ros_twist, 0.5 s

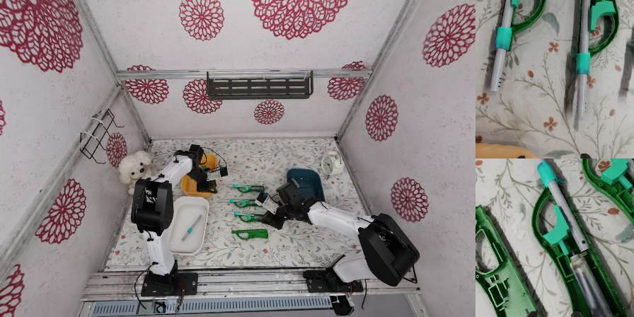R 224 -63 57, 12 61 -79, 84 -49 -25, 21. L 363 154 82, -1 -47 -88, -100 -8 5, 34. Camera -121 56 880, 64 -1 -77, -2 -100 0

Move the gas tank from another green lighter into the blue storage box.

right_twist: {linear: {x: 0.015, y: -0.007, z: -0.006}, angular: {x: -0.06, y: -0.15, z: 0.28}}
right_gripper: {position: 0.022}
left_twist: {linear: {x: -0.084, y: -0.065, z: -0.041}, angular: {x: -0.11, y: 0.00, z: -0.15}}
left_gripper: {position: 0.034}
